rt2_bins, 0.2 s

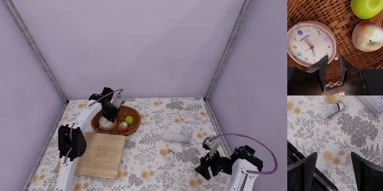R 180 -334 150, 53 57 -63, 65 -75 -13, 69. L 494 149 91, 27 -21 -94, -62 -78 0, 24. Camera -75 -62 885, 71 0 -71, -2 -100 -1

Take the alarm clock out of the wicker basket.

0 129 124 129 124 125 128 46 128 128 128 128 127 129 180
